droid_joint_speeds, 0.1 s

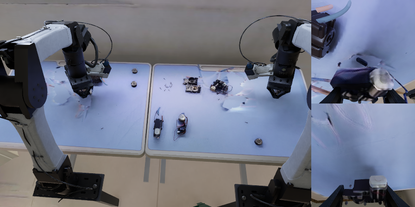R joints -4 120 92 -69 13 -72, 364 -371 52, -14 -21 -97, 93 -36 -5, 61. L joints 0 114 84 -71 -8 55, 323 331 57, -19 14 -97, -83 -56 8, 57. Camera -79 1 727, 47 7 -88, 8 -100 -4

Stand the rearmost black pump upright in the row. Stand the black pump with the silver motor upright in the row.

[0.00, -0.01, 0.02, -0.02, -0.02, -0.02, 0.41, 0.01, -0.02, 0.00, 0.00, 0.01, 0.00, 0.44]
